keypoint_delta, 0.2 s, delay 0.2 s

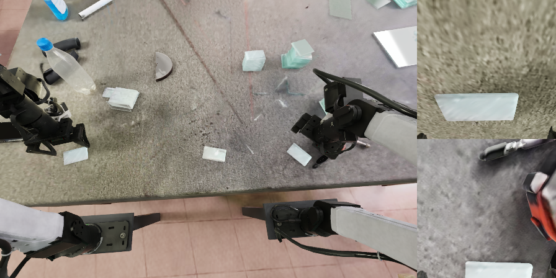R 335 525 196, 15 97 16, 76 -1 -65, 91. L -403 532 164, 7 97 -24, 96 0 27, 90. Camera 574, 3 94 35, 100 -3 0

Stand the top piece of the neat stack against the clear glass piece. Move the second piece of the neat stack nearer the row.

R500506495491502497499501493 L498500496505498499497498494
